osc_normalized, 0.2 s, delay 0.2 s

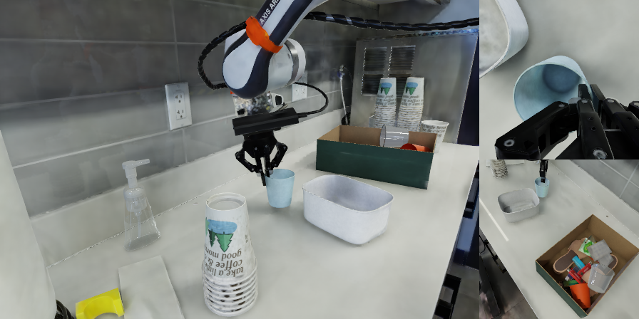R 583 72 86, -11 -10 -99, 53 83 -15, 4. Camera 84 534 373, 75 -58 -32, -62 -79 -4

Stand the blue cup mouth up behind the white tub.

[-0.003, -0.002, 0.004, 0.000, 0.000, 0.000, 1.00]
